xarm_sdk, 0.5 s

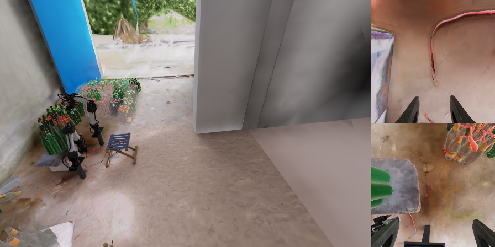R 276 -324 527, 48 0 -88, 1 -100 1, 94. L 102 -26 78, 7 -13 -99, -94 -34 -2, 41. Camera -1187 1599 1693, 0 -82 -58, -100 0 0
right.set_servo_cartesian([276.5, -324.0, 526.9, 179.6, -28.6, 0.9])
right.set_gripper_position(850)
left.set_servo_cartesian([102.0, -25.8, 78.4, -179.0, -8.4, -70.5])
left.set_gripper_position(367)

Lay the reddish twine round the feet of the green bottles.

left.set_servo_cartesian([104.3, -28.6, 75.5, -179.6, -8.2, -69.8])
left.set_gripper_position(354)
